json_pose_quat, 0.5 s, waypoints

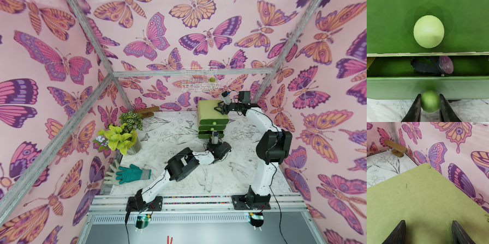R 557 -178 238, 55 71 -44, 79 -61 2, 59. L 402 -142 48, 94 0 -34, -1 -100 -2, 24. Camera -47 69 797, 64 0 -77, -1 -100 -2
{"right": {"position": [0.557, -0.178, 0.238], "rotation": [0.230, -0.758, -0.379, -0.479], "gripper": 0.059}, "left": {"position": [0.402, -0.142, 0.048], "rotation": [0.006, -0.819, 0.009, -0.574], "gripper": 0.024}}

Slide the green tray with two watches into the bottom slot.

{"right": {"position": [0.555, -0.178, 0.227], "rotation": [0.235, -0.765, -0.381, -0.463], "gripper": 0.060}, "left": {"position": [0.423, -0.148, 0.047], "rotation": [0.005, -0.819, 0.019, -0.574], "gripper": 0.001}}
